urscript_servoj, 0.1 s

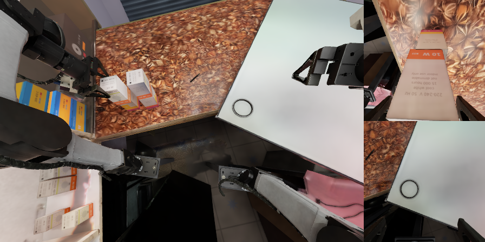R joints -13 78 99 -84 -6 -11, 276 -285 315, 46 -1 -89, -2 -100 0, 93. L joints 27 100 98 -93 15 -80, 281 330 202, 4 -26 -96, 95 30 -4, 83. Camera 65 -6 567, 28 10 -95, 12 -99 -7
servoj([-0.2301, 1.3566, 1.7196, -1.4628, -0.0962, -0.1884]) # right
rq_move(0) # right
servoj([0.4722, 1.7473, 1.7082, -1.6164, 0.2562, -1.4007]) # left
rq_move(28) # left

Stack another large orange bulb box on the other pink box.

servoj([0.4811, 1.6876, 1.7595, -1.6172, 0.2695, -1.3911]) # left
rq_move(25) # left
